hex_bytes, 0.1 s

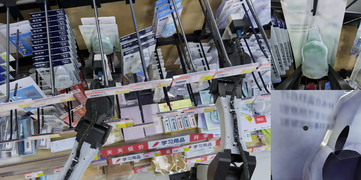R 268 686 519, -9 -32 94, 100 -4 8, 93. L -93 697 387, -4 -19 98, 100 1 4, 60. Camera 1140, 0 93 36, 100 0 0

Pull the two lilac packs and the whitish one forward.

8068097FB7FB7F97FB0008008008008008008006E9
